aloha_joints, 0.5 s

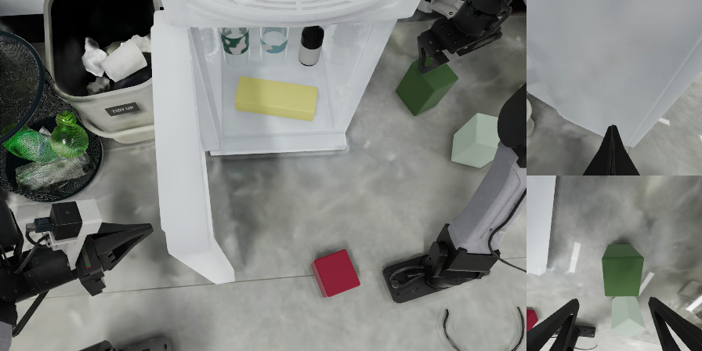R joints -19 115 112 -85 -1 -30, 371 -434 161, 4 2 -100, 18 -98 -1, 91. L joints 5 55 44 -58 76 62, 174 166 239, 17 -96 -24, -97 -21 13, 0. Camera 24 34 745, 34 -10 -94, -28 -96 0
[0.087, 0.953, 0.760, -1.021, 1.328, 1.087, 0.00, -0.338, 2.013, 1.960, -1.477, -0.019, -0.525, 0.99]

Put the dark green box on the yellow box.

[0.087, 0.953, 0.760, -1.021, 1.328, 1.087, 0.00, -0.357, 2.079, 2.004, -1.499, 0.015, -0.552, 1.00]
